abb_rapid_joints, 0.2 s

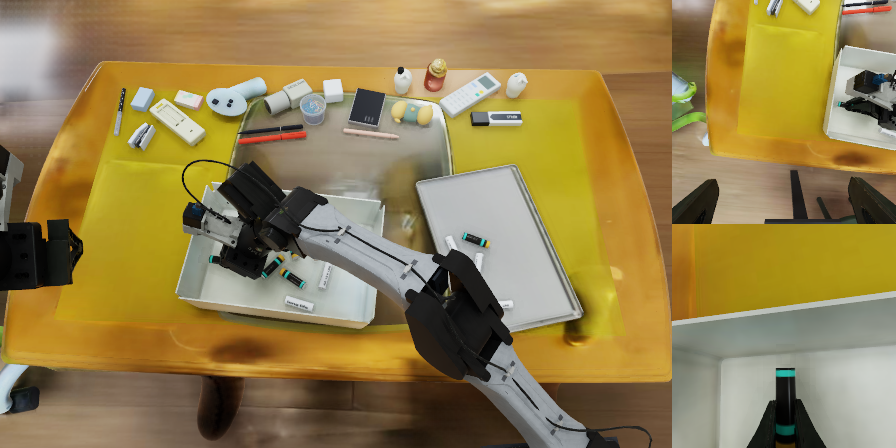R joints 48 147 128 -41 -23 -18, 354 189 47, 1 61 -79, 96 -24 -17, 13. L joints 12 76 97 -84 5 11, 272 355 307, 47 1 -88, 0 -100 -1, 92. Camera 36 21 818, 44 -3 -90, -6 -100 0
T_ROB_R: MoveAbsJ [48.3,146.8,128.3,-41.2,-23.2,-17.8], vmax, fine, tool0;
T_ROB_R: g_MoveTo 13.3;
T_ROB_L: MoveAbsJ [12.3,76.0,97.5,-83.7,5.2,11.4], vmax, fine, tool0;
T_ROB_L: g_MoveTo 92.2;

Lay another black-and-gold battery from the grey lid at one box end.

T_ROB_R: MoveAbsJ [49.2,147.7,126.3,-38.3,-26.8,-20.9], vmax, fine, tool0;
T_ROB_R: g_MoveTo 0.0;
